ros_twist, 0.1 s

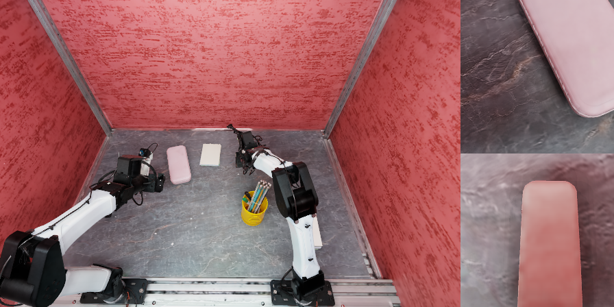R 519 -141 47, 55 4 -84, 8 -100 0, 61. L 363 237 139, 69 -9 -72, -13 -99 -1, 92. Camera -114 -62 882, 63 0 -78, 1 -100 1

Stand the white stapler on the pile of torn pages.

right_twist: {linear: {x: 0.023, y: 0.002, z: -0.055}, angular: {x: 0.00, y: 0.00, z: 0.00}}
right_gripper: {position: 0.060}
left_twist: {linear: {x: 0.000, y: 0.000, z: 0.000}, angular: {x: 0.00, y: 0.00, z: 0.00}}
left_gripper: {position: 0.094}
